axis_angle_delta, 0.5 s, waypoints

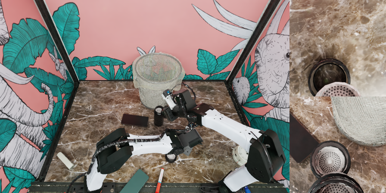R 356 -54 181, 56 39 -73, 58 -81 1, 51. L 214 -137 90, 46 -34 -82, -56 -83 3, 43. Camera -141 64 890, 64 0 -77, 1 -100 0

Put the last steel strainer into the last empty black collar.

right position: 0.2 0.5 1.5; rotation: 0.73 -0.66 0.16 3.2; gripper: 0.9
left position: 0.6 0.7 -0.7; rotation: 0.66 -0.22 0.71 2.6; gripper: 0.0
